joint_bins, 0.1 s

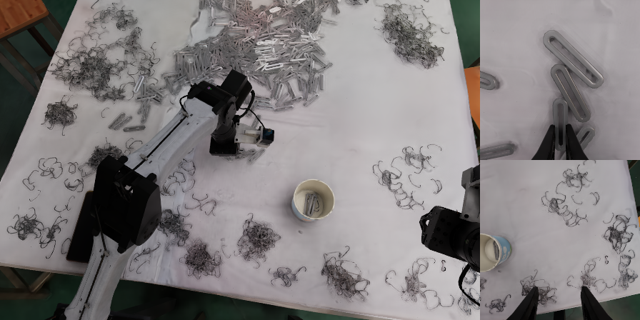R joints -11 74 76 -69 0 0, 284 -339 220, 39 -8 -92, -20 -98 0, 45. L joints -23 146 129 -68 8 64, 464 58 14, 4 -16 -99, -100 -5 -3, 12. Camera 151 2 761, 35 4 -93, 14 -99 1

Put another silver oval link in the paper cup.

128 128 128 128 128 128 120 125 120 125 129 125 129 22
